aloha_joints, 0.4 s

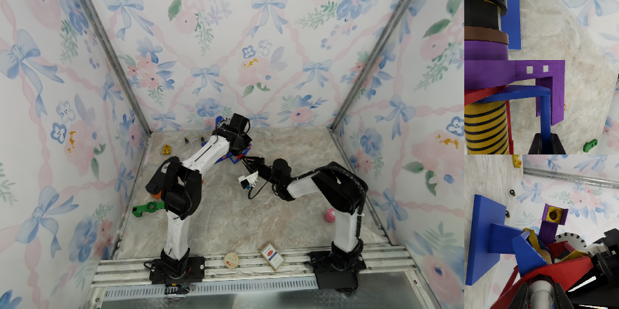R joints 35 116 48 64 -13 -99, 405 26 149, 66 75 -5, -7 13 99, 21. L joints -30 116 103 -38 2 -66, 466 26 183, 53 -36 -77, 40 -70 59, 7. Camera -123 113 859, 62 -3 -78, -5 -100 1
[-0.528, 2.026, 1.798, -0.657, 0.032, -1.158, 0.08, 0.612, 2.018, 0.844, 1.117, -0.233, -1.730, 0.23]

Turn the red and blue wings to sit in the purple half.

[-0.501, 1.946, 1.711, -0.603, 0.082, -1.153, 0.03, 0.602, 2.010, 0.842, 1.103, -0.243, -1.731, 0.00]
